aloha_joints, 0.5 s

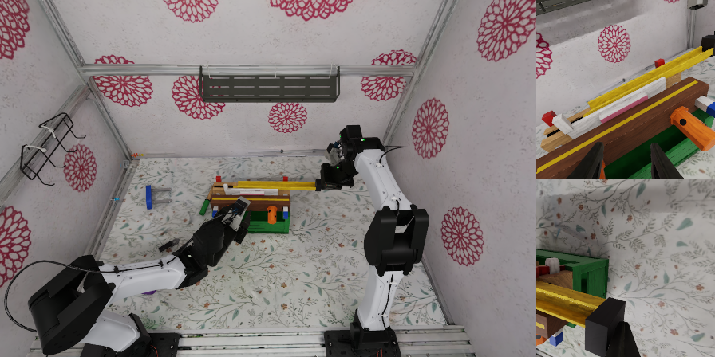R joints 1 113 108 -70 -19 3, 428 -236 184, 24 34 -91, 7 -94 -33, 0. L joints -48 86 36 37 -24 10, 334 27 193, 89 -40 -20, -45 -85 -28, 45. Camera -117 -51 881, 64 0 -77, -1 -100 -1
[-0.841, 1.502, 0.632, 0.639, -0.413, 0.183, 0.49, 0.025, 1.975, 1.887, -1.230, -0.335, 0.050, 0.00]

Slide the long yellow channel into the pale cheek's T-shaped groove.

[-0.841, 1.502, 0.632, 0.639, -0.413, 0.183, 0.50, 0.065, 1.967, 1.875, -1.198, -0.326, 0.097, 0.00]
